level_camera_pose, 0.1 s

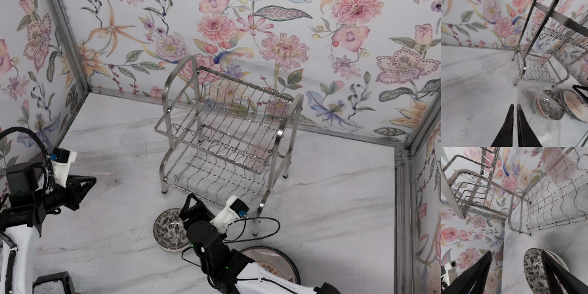R -53 993 547, -20 29 93, 50 85 -16, 77. L -335 975 612, 62 42 67, 79 -32 -52, 6. Camera 1204, 0 80 59, 100 0 0
R487748387480529593550585484077 L416744403562542567579468448006

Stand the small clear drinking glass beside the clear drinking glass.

R489750387489533594565574482078 L410746405556550566583466456001
